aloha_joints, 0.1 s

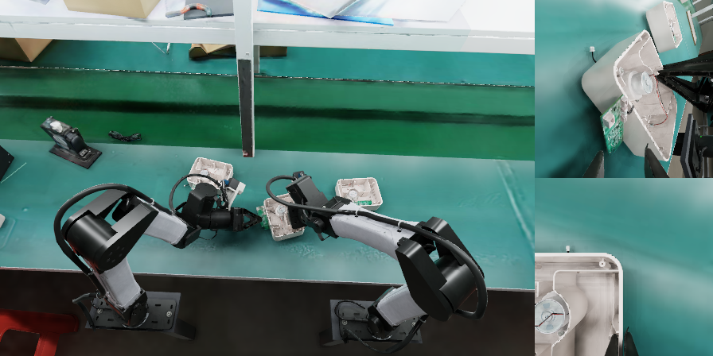R joints 40 91 46 -19 11 20, 288 -111 48, 47 14 -87, 30 -96 0, 3. L joints -33 104 28 42 38 -42, 259 19 44, 22 -87 -44, -34 -49 81, 28. Camera -100 -19 884, 51 1 -86, 4 -100 1
[-0.571, 1.807, 0.493, 0.726, 0.670, -0.725, 0.30, 0.692, 1.581, 0.810, -0.336, 0.200, 0.351, 0.03]

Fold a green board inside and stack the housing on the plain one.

[-0.590, 1.873, 0.558, 0.722, 0.660, -0.737, 0.31, 0.692, 1.581, 0.810, -0.336, 0.200, 0.351, 0.00]
